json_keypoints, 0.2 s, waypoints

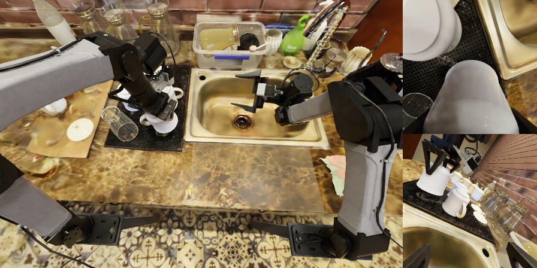R 443 -99 278, 7 99 7, 81 -10 58, 91. L 344 157 278, 10 -10 -99, -40 -92 6, 86. Camera 56 0 734, 43 3 -90, 4 -100 -2
{"right": {"points": [434.2, -218.2, 269.4, 398.1, -93.2, 246.0, 487.5, -104.4, 310.3]}, "left": {"points": [332.2, 169.4, 396.9, 322.9, 108.8, 281.0, 364.9, 205.4, 275.1]}}

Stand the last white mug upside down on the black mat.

{"right": {"points": [435.0, -218.1, 273.1, 398.9, -92.9, 249.3, 488.4, -104.6, 315.5]}, "left": {"points": [325.8, 173.3, 384.3, 317.0, 141.8, 264.3, 340.9, 202.5, 264.4]}}
